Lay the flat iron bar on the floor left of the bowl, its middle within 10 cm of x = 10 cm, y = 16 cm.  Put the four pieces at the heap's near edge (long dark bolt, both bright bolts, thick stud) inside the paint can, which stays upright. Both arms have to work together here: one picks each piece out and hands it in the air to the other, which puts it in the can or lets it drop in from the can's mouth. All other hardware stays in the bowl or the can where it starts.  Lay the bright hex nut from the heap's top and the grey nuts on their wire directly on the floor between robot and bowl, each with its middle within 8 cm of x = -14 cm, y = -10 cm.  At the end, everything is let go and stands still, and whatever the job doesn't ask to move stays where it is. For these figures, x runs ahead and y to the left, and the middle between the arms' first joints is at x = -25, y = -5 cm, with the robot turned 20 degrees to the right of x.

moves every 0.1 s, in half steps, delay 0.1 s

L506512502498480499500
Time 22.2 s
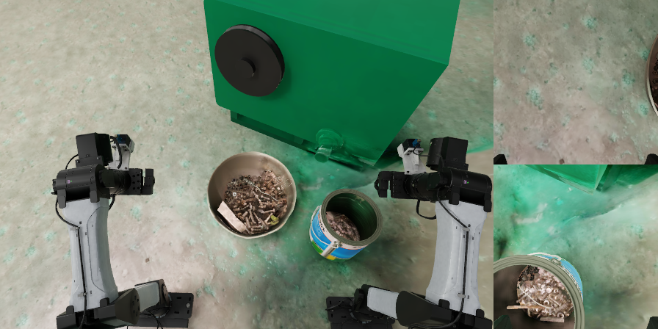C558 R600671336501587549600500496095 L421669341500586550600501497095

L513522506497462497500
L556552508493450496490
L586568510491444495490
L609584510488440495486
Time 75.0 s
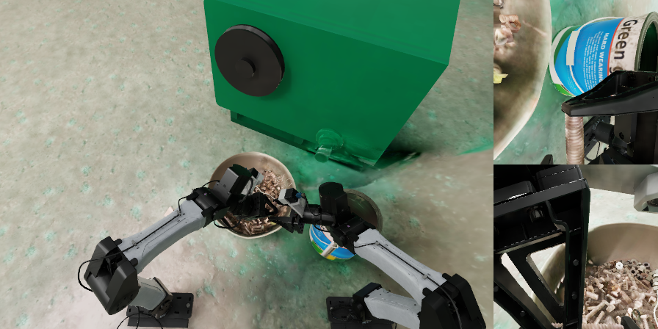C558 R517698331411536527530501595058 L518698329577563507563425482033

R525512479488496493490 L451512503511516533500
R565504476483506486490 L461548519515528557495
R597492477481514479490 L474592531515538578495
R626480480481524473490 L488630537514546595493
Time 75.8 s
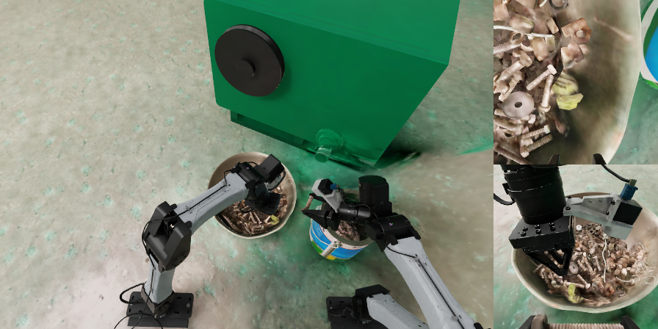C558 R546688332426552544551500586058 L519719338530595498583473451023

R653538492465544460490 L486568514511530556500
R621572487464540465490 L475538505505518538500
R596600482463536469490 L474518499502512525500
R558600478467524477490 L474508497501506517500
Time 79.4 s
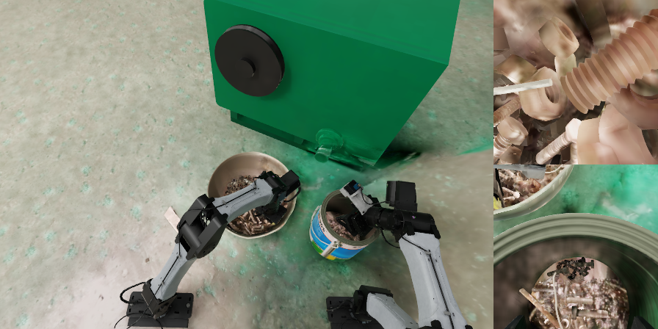C558 R575703331461579547577500563074 L518740341502600501576499435022

hold
hold
hold
hold
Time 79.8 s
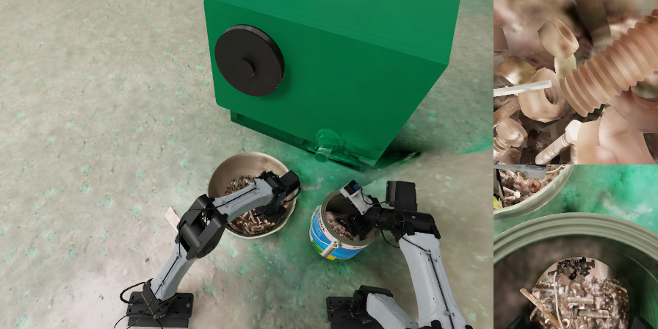C558 R575703330461579547577500563074 L518740341502600501576499435022

L498500499499500502478
L498500499499500502478
L498500499499500502488
L500500500500500500488
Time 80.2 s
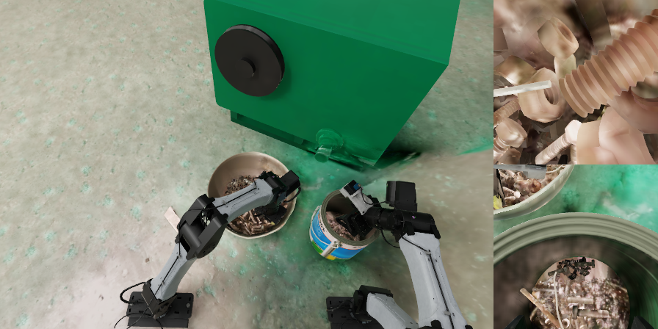C558 R575703330461579547577500563074 L518740341502600501576499435013

L500500500500500500488
R487482497504492508500 L495498493499500502490
R474464494506484515500 L490496487
R455430504516476524500 L492478475493498496490
R443408515527472530500 L495460462486496491490
R403420513532462537505 L503414456473486470490
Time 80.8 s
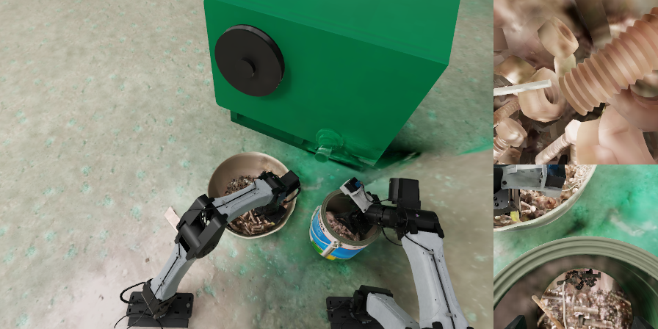C558 R572696331452574548573502569074 L518740341503600501576499435013

R367440506535454540505 L511368452463476448490
R341464497535448542500 L516320459455464423490
R339478493534450544500 L514290470451452406490
R352494490528456542500 L508296472449452405490
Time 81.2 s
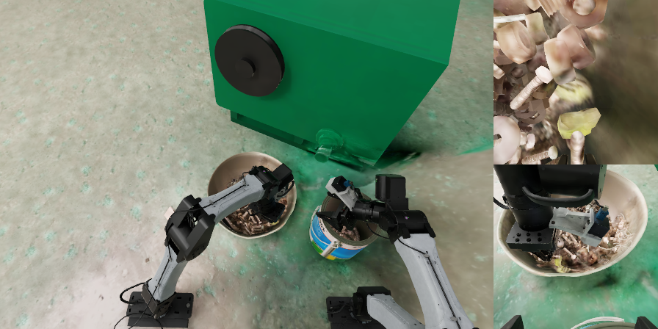C558 R551689331429556542552502585078 L518727335523596486579473446013

R361504491525460539500 L509314468451456409490
R395506495518472531500 L514354468461468425490
R425506502513482524500 L513382469468478439490
R461492509511492517500 L517412480482488456490
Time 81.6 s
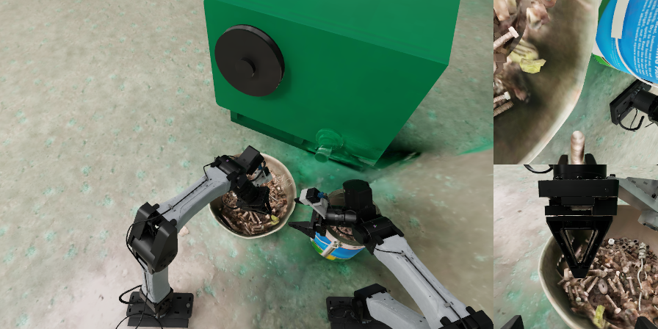C558 R531693327413541527531503595078 L516706332559577477573436475013

R481488510509498511500 L513432490490494468490
R492492506506500508500 L510444498498496477490
R495500503 L506452500503498481490
R494502500 L503454500503498484490
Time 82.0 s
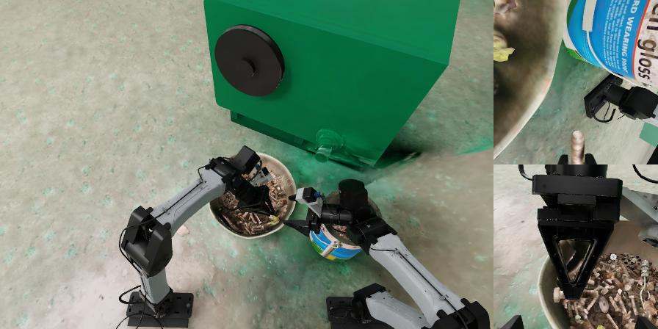C558 R527692328411536527529501596078 L518702329567569474567428482013

R496506499 L501456498503498484490
R498508499 L500460500503498487490
R500506500 L500472500503500490490
L501488498
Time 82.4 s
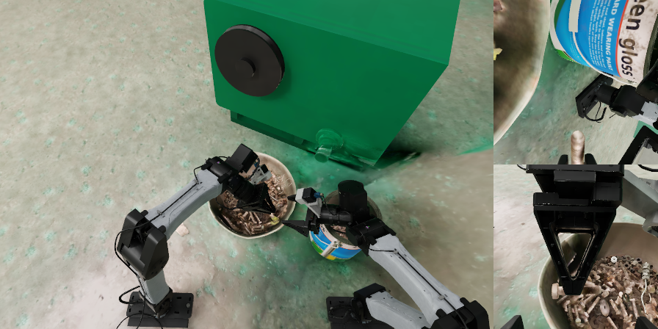C558 R527692328410534527529501596078 L518697329571566475563424482013

hold
L500506500
L499506502
L499504502
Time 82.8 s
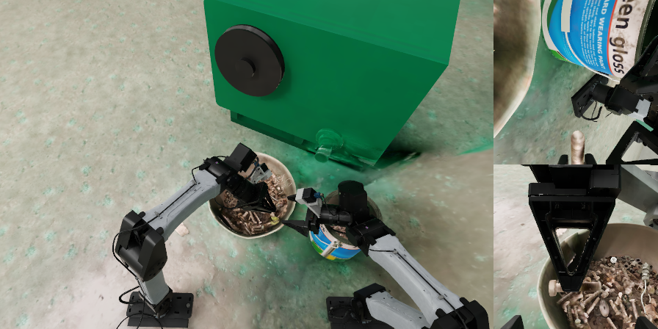C558 R527692328410534527529501596078 L518696329573564475561423481013

L499504502
L500504500
L499504502
L499504502
L500504500
L500504500
L500504500
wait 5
R491500508503504500500
R483498517504506501500
R463508519503504500500
R449518520500502500500
R452520517500502500495
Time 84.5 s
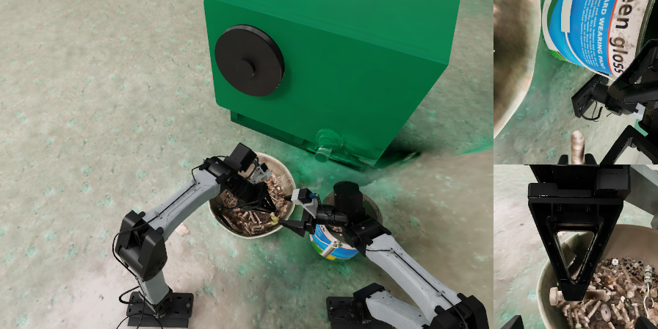C558 R523694329410535526528500596078 L518696329573564475561423481013

R462514518502502501495
R480500517503506503489
R490494515505506504491
R497492513503504503495
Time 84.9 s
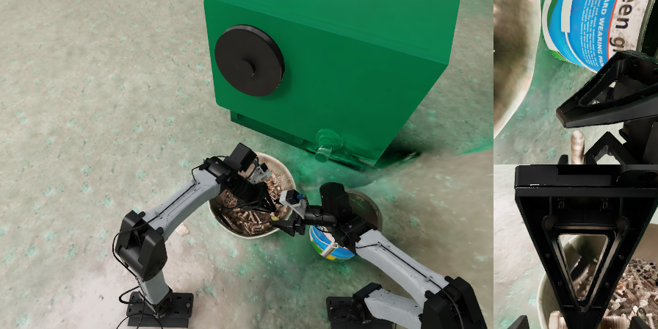C558 R517697329410536525528502596068 L518696329573564475561423481013

R498492512
R498494509
R498494509
R498494509503502503492
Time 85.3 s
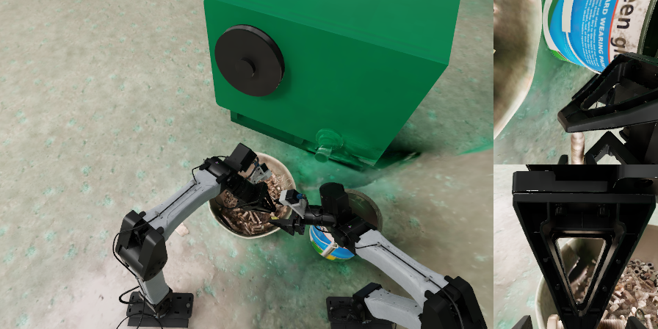C558 R517697329410536526528502596066 L518696329572564475562423482013

R499494507503502503492
R499494504
R500496503
hold
